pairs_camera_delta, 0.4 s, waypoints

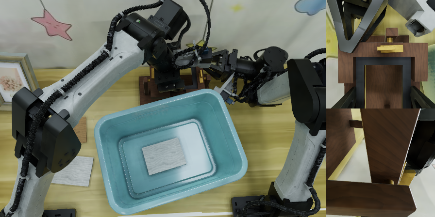R 109 -136 709, -98 -19 2, 2 -23 -97, 20. L 41 -93 686, 40 24 88, 6 96 -29, 79. Camera 726, 3 -33 -95

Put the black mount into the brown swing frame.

R: position x=+0 y=+0 z=-3 rotation rx=+1.4 ry=+0.1 rz=+0.0 grip=-11 | L: position x=-1 y=+0 z=+3 rotation rx=+0.3 ry=+0.1 rz=+0.0 grip=-16
